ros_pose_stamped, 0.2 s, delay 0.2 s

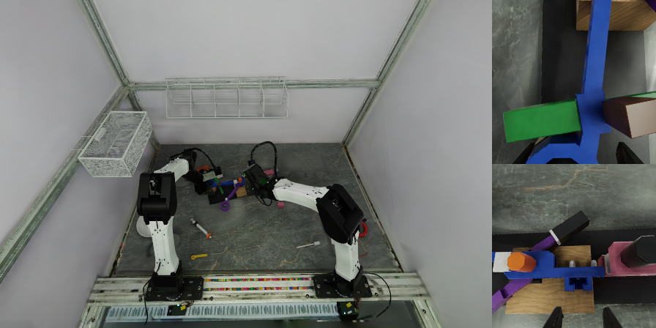R 406 6 86, 62 16 -77, 24 -97 0, 33. L 425 216 38, 12 -48 -87, -97 -26 2, 65. Camera -114 58 871, 64 -2 -77, -2 -100 1
right_pose: {position: {x: 0.4055, y: 0.0063, z: 0.0860}, orientation: {x: -0.934, y: -0.113, z: -0.337, w: 0.043}}
right_gripper: {position: 0.0329}
left_pose: {position: {x: 0.4254, y: 0.2158, z: 0.0377}, orientation: {x: 0.769, y: -0.586, z: 0.198, w: 0.161}}
left_gripper: {position: 0.0654}

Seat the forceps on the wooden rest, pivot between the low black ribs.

right_pose: {position: {x: 0.4056, y: 0.0061, z: 0.0861}, orientation: {x: -0.934, y: -0.113, z: -0.336, w: 0.042}}
right_gripper: {position: 0.0326}
left_pose: {position: {x: 0.4094, y: 0.2070, z: 0.0442}, orientation: {x: 0.768, y: -0.586, z: 0.209, w: 0.155}}
left_gripper: {position: 0.0657}
